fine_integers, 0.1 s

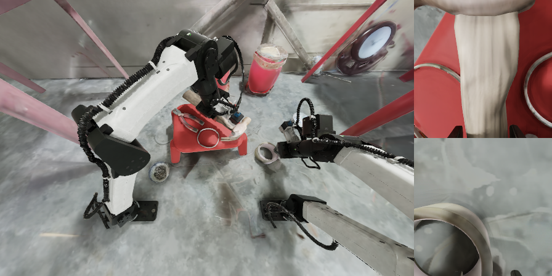R 239 -329 64, 34 2 -94, 9 -100 1, 36. L 328 -35 207, 8 -28 -96, -70 67 -26, 36. Camera 41 5 564, 47 0 -88, 0 -100 -1
23918,-32910,6381,-30871,-1443,-5374,3608,32769,-3458,20651,11885,-28395,4546,3562

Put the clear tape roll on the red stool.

24599,-32807,5365,-30772,-1661,-5686,3584,32509,-2995,17741,11916,-28262,3293,0
